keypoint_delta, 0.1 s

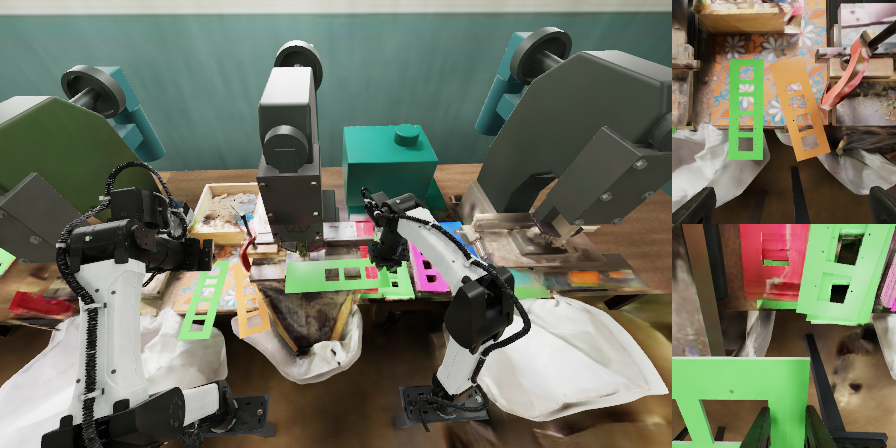R 140 654 407, -2 100 2, 100 2 7, 22. L -332 516 343, -2 88 48, 100 0 4, 94. Camera 873, 0 75 66, 100 0 0

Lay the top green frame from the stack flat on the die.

R496501507523500501480499498 L500500500
